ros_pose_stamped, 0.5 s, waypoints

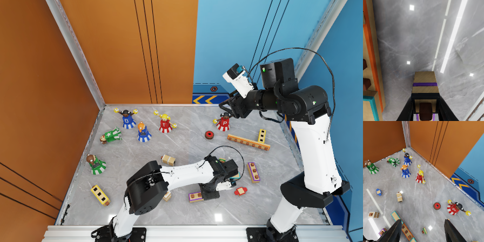R 332 -92 448, 58 56 -58, 73 -68 8, 58. L 163 -49 50, 1 0 -100, -99 -16 -1, 31. Camera -122 63 883, 64 0 -77, 0 -100 0
right_pose: {position: {x: 0.3322, y: -0.0923, z: 0.4483}, orientation: {x: -0.808, y: -0.373, z: -0.431, w: 0.150}}
right_gripper: {position: 0.0577}
left_pose: {position: {x: 0.1632, y: -0.0493, z: 0.0499}, orientation: {x: -0.761, y: 0.649, z: -0.004, w: 0.005}}
left_gripper: {position: 0.0307}

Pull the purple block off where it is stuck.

right_pose: {position: {x: 0.3273, y: -0.0778, z: 0.4223}, orientation: {x: -0.771, y: -0.469, z: -0.401, w: 0.156}}
right_gripper: {position: 0.0640}
left_pose: {position: {x: 0.1609, y: -0.0510, z: 0.0752}, orientation: {x: -0.758, y: 0.652, z: -0.003, w: -0.004}}
left_gripper: {position: 0.0000}
